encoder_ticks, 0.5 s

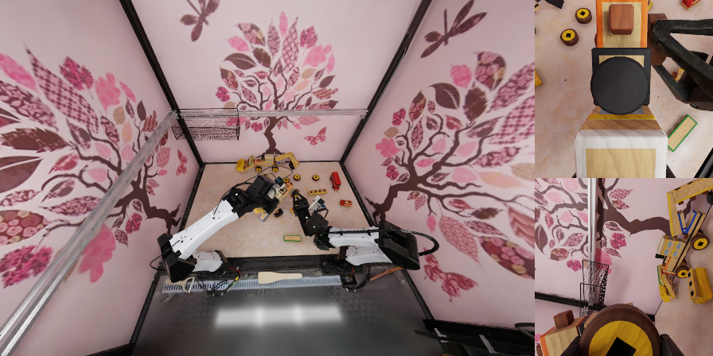R joints 61 73 22 59 48 74, 269 -80 239, 97 21 8, 12 -15 -98, 51. L joints -50 74 79 -51 -1 0, 227 31 268, 44 -51 -74, -76 -65 -1, 31. Camera -140 80 871, 64 -3 -77, -4 -100 0
2739,2883,2297,2715,2596,2894,51,1482,2894,2944,1466,2042,2042,31

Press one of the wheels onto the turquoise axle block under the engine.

2746,2935,2322,2752,2560,2883,10,1461,2892,2942,1464,2120,2061,0
